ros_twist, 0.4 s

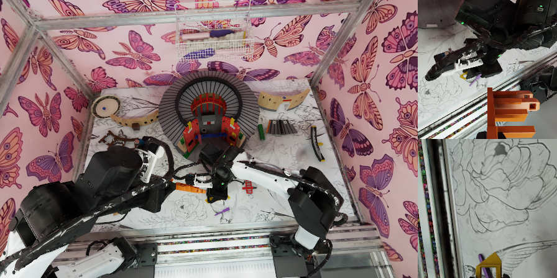R 168 1 81, -37 35 -86, 90 -10 -43, 18. L 152 99 367, 29 -56 -78, -35 -82 46, 6. Camera 25 7 869, 44 -2 -90, -6 -100 -1

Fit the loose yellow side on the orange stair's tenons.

right_twist: {linear: {x: 0.026, y: -0.025, z: 0.023}, angular: {x: -0.34, y: 0.07, z: -0.62}}
right_gripper: {position: 0.000}
left_twist: {linear: {x: 0.000, y: 0.000, z: 0.000}, angular: {x: 0.00, y: 0.00, z: 0.00}}
left_gripper: {position: 0.000}
